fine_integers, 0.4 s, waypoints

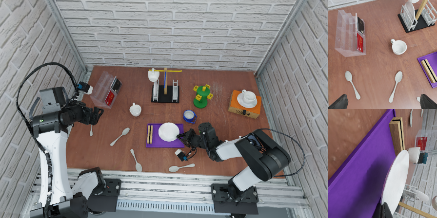R 246 -59 53, 40 76 -51, 24 45 86, 4. L 251 312 290, 68 -21 -70, -30 -95 -1, 84. Camera -150 -5 932, 54 3 -84, 4 -100 -1
24637,-5853,5337,6221,24644,14049,368,25080,31232,28989,27665,-4258,11664,8406

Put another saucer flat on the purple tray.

24702,-6137,3591,6228,24666,13711,0,25080,31230,28997,27662,-4257,11648,8394
